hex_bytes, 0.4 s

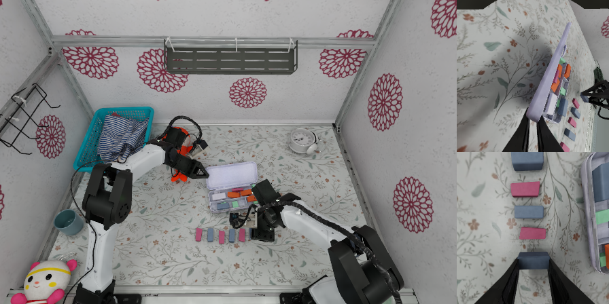R 89 838 326, -31 95 6, 8 -4 100, 42. L -86 812 541, 72 69 1, 54 -55 -64, 11. Camera 875, 0 78 63, 100 0 0

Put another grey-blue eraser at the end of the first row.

7EB8008097FB7FA807A8C800800800800800800EF8
